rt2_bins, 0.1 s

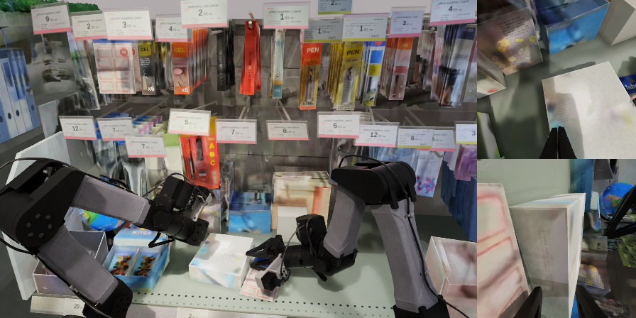R 273 29 41, 21 92 -32, 9 31 95, 36. L 289 171 101, 69 -31 -66, -41 -91 0, 2. Camera -484 -8 642, 92 9 -38, 10 -99 0

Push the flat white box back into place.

0 128 128 128 128 128 128 154 129 129 127 130 128 127 248
